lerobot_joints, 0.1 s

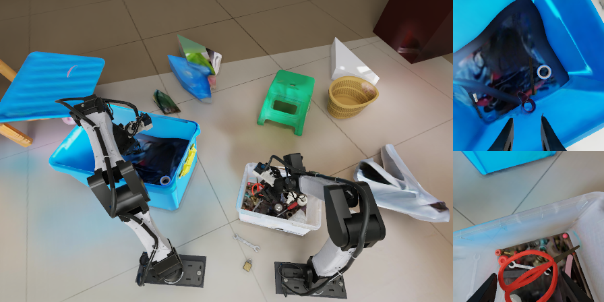R joints 12 100 47 -14 -35 -43, 313 -63 171, 19 64 -75, 90 -41 -12, 60. L joints 33 113 115 -87 19 76, 358 397 343, 25 -21 -94, -69 -72 -2, 26. Camera -107 45 1030, 57 4 -82, 7 -100 0
{"right_j1.pos": 11.7, "right_j2.pos": 99.7, "right_j3.pos": 46.6, "right_j4.pos": -14.4, "right_j5.pos": -35.5, "right_j6.pos": -43.4, "right_grip.pos": 66, "left_j1.pos": 33.0, "left_j2.pos": 113.1, "left_j3.pos": 115.2, "left_j4.pos": -86.7, "left_j5.pos": 19.3, "left_j6.pos": 76.3, "left_grip.pos": 28}

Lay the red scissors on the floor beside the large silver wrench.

{"right_j1.pos": 20.4, "right_j2.pos": 87.8, "right_j3.pos": 47.1, "right_j4.pos": -21.0, "right_j5.pos": -34.3, "right_j6.pos": -44.6, "right_grip.pos": 59, "left_j1.pos": 33.0, "left_j2.pos": 113.1, "left_j3.pos": 115.2, "left_j4.pos": -86.7, "left_j5.pos": 19.3, "left_j6.pos": 76.3, "left_grip.pos": 28}
